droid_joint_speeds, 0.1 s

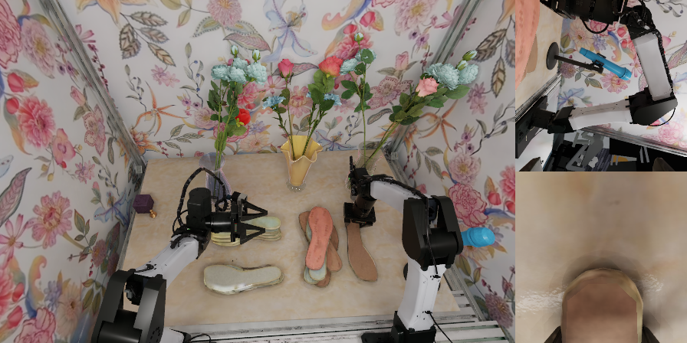R joints 2 119 82 -54 0 15, 381 -283 15, 0 0 -100, -21 -98 0, 48. L joints -14 88 47 20 75 -83, 291 62 227, 0 -100 -9, 21 -9 97, 72. Camera -80 79 883, 65 -2 -76, -5 -100 -2

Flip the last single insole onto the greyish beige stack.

[-0.02, -0.14, 0.42, -0.67, 0.01, 0.02, 0.64, 0.00, 0.00, 0.00, 0.00, 0.00, 0.00, 0.22]
